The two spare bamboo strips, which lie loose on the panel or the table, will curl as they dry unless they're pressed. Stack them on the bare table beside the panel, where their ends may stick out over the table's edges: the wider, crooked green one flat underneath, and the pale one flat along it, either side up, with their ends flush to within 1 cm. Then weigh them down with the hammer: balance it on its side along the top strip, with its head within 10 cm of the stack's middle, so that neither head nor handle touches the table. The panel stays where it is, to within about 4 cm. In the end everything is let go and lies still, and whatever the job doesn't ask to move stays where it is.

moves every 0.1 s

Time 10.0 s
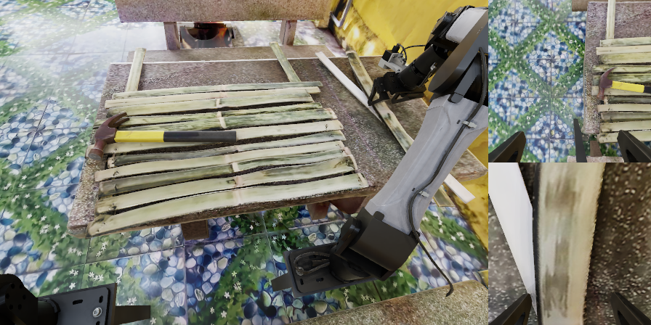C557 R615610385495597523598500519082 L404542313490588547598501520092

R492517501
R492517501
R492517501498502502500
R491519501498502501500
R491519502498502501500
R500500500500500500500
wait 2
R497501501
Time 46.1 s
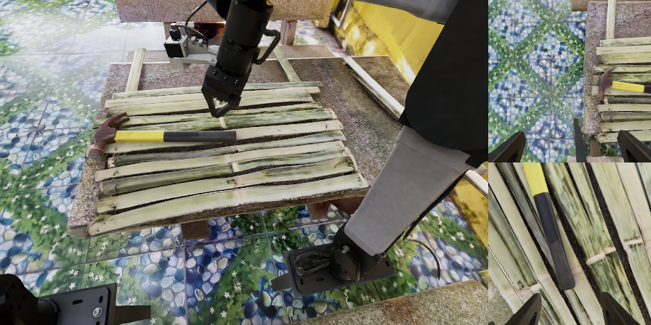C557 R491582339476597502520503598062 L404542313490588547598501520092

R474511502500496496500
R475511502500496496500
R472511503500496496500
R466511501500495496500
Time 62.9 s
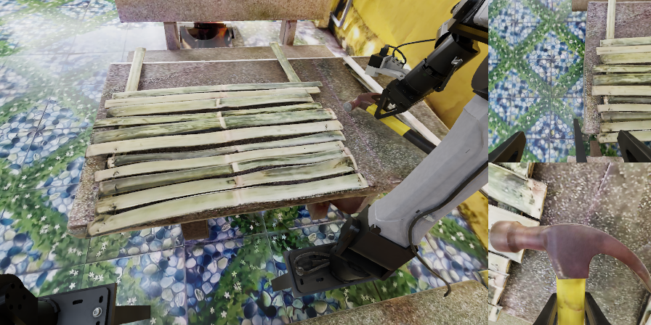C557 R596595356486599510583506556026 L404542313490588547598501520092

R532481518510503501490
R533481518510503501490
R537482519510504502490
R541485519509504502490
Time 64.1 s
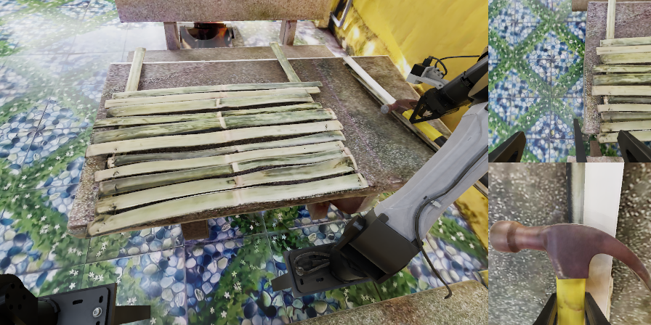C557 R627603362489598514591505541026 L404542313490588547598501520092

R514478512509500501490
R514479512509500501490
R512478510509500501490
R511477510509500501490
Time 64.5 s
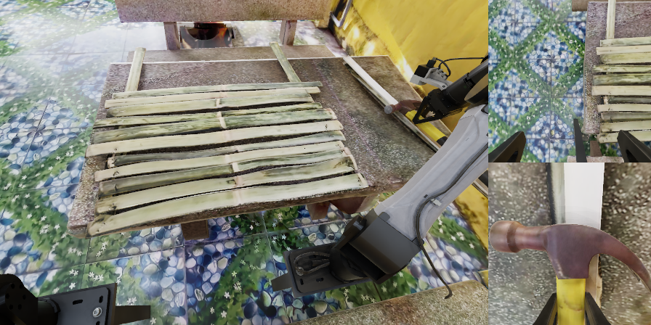C557 R631604363489598514592505539026 L404542313490588547598501520092

R510477511509499501490
R509477511509499501490
R509477511509499501490
R506477509509499501490
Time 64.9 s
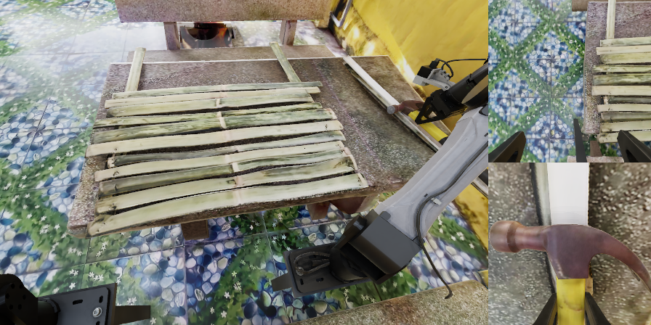C557 R634605363489598514592504538026 L404542313490588547598501520092

R503475509509499501490
R501474509509499501490
R501474510509498501490
R501474510509498501490
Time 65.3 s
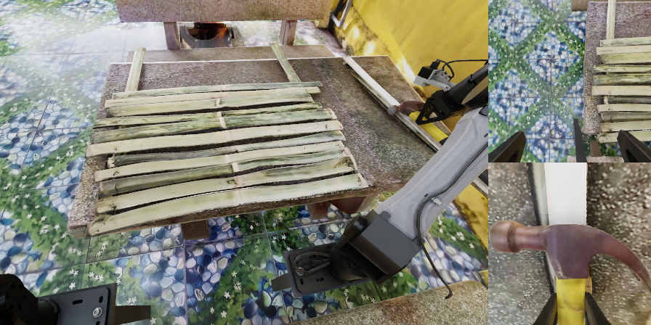C557 R634605363489598514592505538026 L404542313490588547598501520092

R501474510509498500490
R501475510509498500490
R501475510509498500490
R501477509510498501490
R500479509510498501490
R500481508511498501490
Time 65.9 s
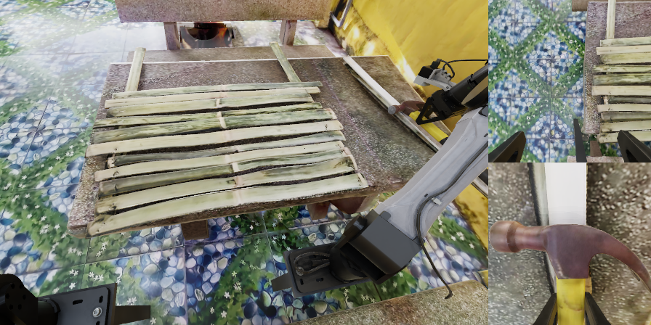C557 R634605363488598514592505538026 L404542313490588547598501520092

R500483508511497501490
R501481508511497500490
R501481508510497500490
R501481508510497500490
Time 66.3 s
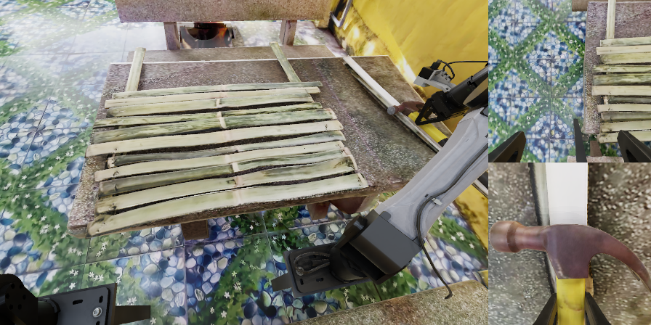C557 R634606363488598515592506538026 L404542313490588546598501520092

R501481508510497500490
R501481508510497500490
R501481508510497500490
R501481508510497500490
R500481508510497500490
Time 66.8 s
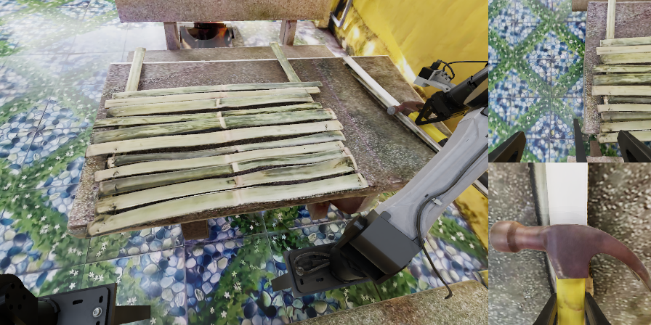C557 R634606363488598516592505538026 L404542313490588546598501520092

R500481508509497500490
R500481508509497500490
R501481509509497500490
R501481508509497500490
R501481508509497500490
R501481508509497500490
R501481508509497500490
R501481508509497500490
R501481508509497500490
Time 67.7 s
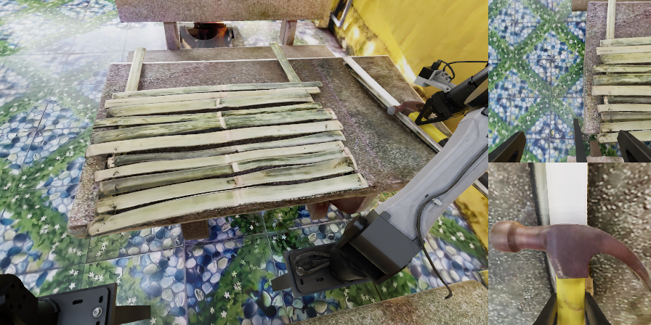C557 R634606363487598516592506538026 L404542313490588546598501520092

R501481508509497500490
R500482508508498499490
R500483508507498499490
R501483508506499498490
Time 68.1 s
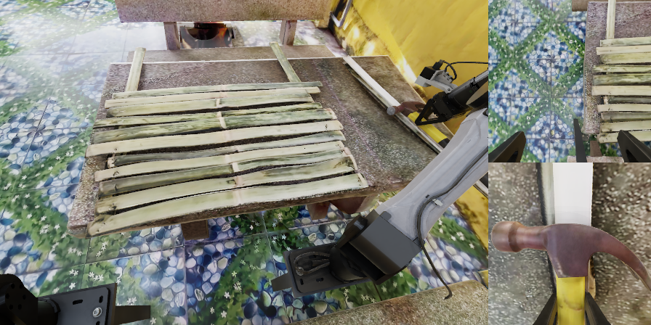C557 R633605363485597518591507540026 L404542313490588546598501520092

R501483508506499498490
R501483508506499498490
R502483508506500498490
R502486508505500498490
R502489509505500498490
R502491508504500498490
R502493509504500499490
R502496508504500499490
R502498508503500499490
R501500508503500500490
R501503508
R501505508502500501490
R501507507
R500510507501501501490
R500512507501501502490
R500514506
R499517506500501503490
R499519506500501503490
R499521505499501504490
R498523505499501504490
R498526505498501504490
R498528505498501505490
R497530504498501505490
R497533504497501505490
R497535503497501506490
R496537503496501506490
R500500500500500500490
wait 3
R501502499
R501502498499500499490
R501502497498500499514
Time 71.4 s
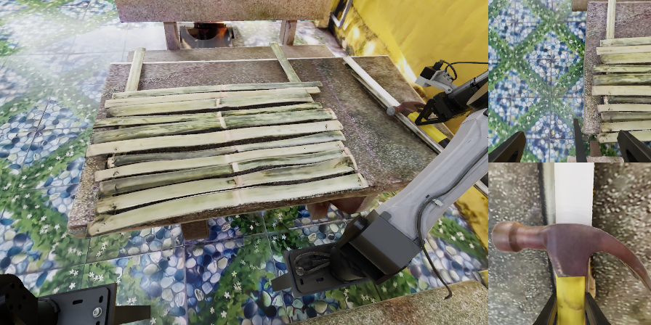C557 R633606363484597519591507541026 L404542313490588546598501520092

R501503496
R501503496497500499508
R502503495496501499500
R501503494496502499500
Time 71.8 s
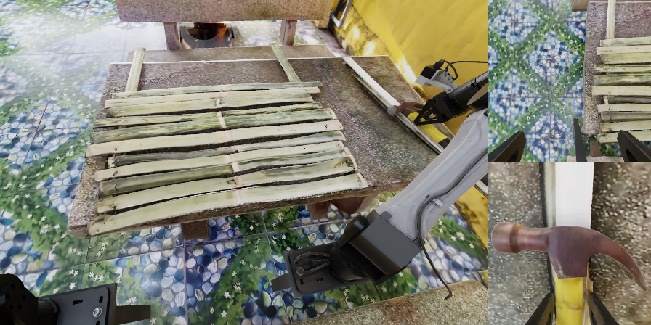C557 R633605363484597520590506543036 L404542313490588546598501520092

R501503494495503499500
R502503494495503499500
R502503494495503499500
R502503494495503499508
R502503494495503499508
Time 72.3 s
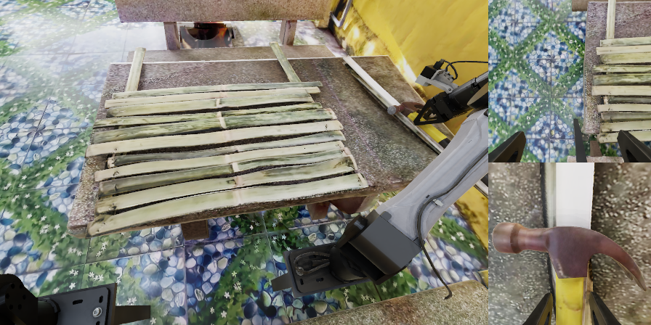C557 R633605363484597521590506543041 L404542313490588546598501520092

R502503494495503499500
R502503494495503499500
R502503494495503499500
R501503494495503499500
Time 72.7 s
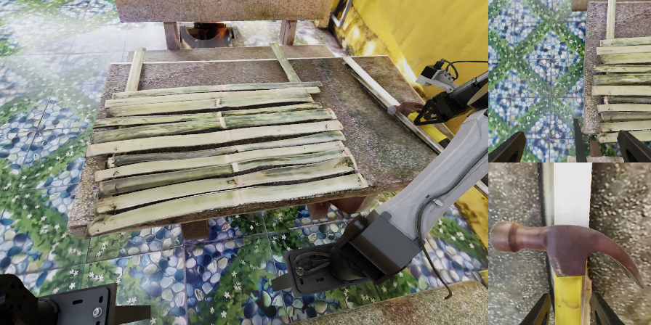C557 R634605363485597520590505542043 L404542313490588546598501520092

R500504495496502500508
R499504495496501500508
R499504496497501500500
R499504496497501500500
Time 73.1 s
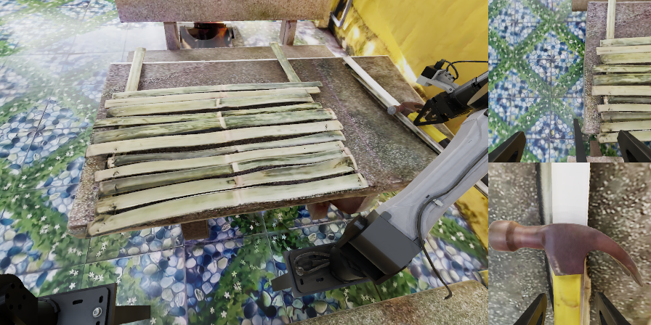C557 R634605363485597520591505542050 L404542313490588546598501520092

R499504496497501500500
R499504496497501500500
R499498496498501499500
R499491497499501498500
R499480498501501497500
